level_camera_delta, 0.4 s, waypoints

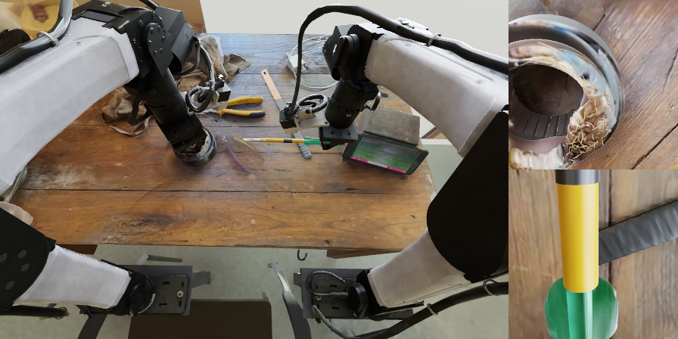R 160 475 267, -3 100 -4, 4 4 100, 22. L -146 436 256, 3 100 2, 58 -1 -82, 67. Camera 559, -1 92 38, 100 1 0

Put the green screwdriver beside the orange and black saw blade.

R505492578503569498478 L501496495502499497501
